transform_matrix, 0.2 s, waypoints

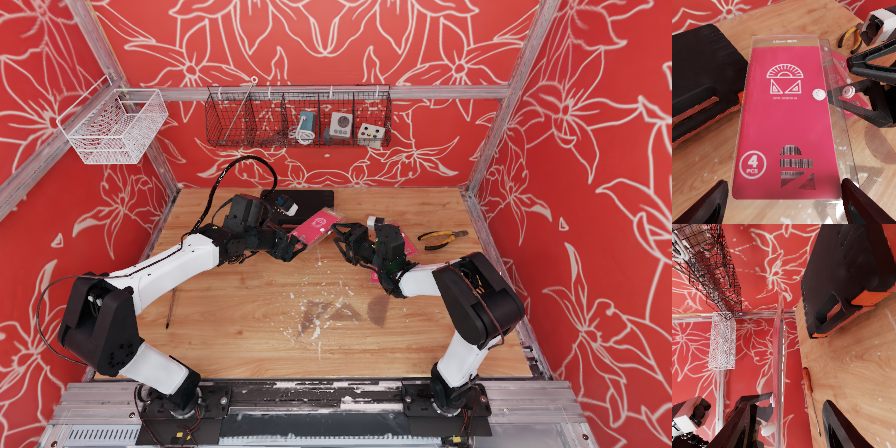R 375 -54 170, 66 73 -15, -10 -11 -99, 53. L 345 67 180, 50 -57 -65, -65 -74 15, 80. Camera -197 -51 848, 67 0 -74, -1 -100 0
right matrix: 0.742 -0.098 0.663 0.375 -0.670 -0.108 0.734 -0.054 0.000 -0.989 -0.146 0.170; gripper: 0.053
left matrix: 0.572 -0.654 0.495 0.345 -0.350 -0.740 -0.574 0.067 0.742 0.155 -0.653 0.180; gripper: 0.080

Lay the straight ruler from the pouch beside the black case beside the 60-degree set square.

right matrix: 0.744 -0.111 0.659 0.365 -0.668 -0.113 0.735 -0.065 -0.007 -0.987 -0.158 0.140; gripper: 0.054
left matrix: 0.566 -0.657 0.497 0.345 -0.351 -0.738 -0.576 0.066 0.746 0.151 -0.649 0.182; gripper: 0.039
